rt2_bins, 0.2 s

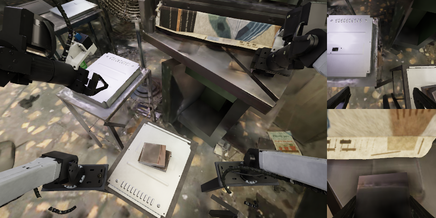R 320 -374 230, 64 -27 -72, -38 -93 1, 72. L 249 220 230, 54 -32 -78, -50 -87 1, 92. Camera -90 6 563, 56 -3 -83, -2 -100 1

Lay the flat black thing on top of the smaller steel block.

0 128 128 128 128 129 128 102 128 128 128 128 128 128 1
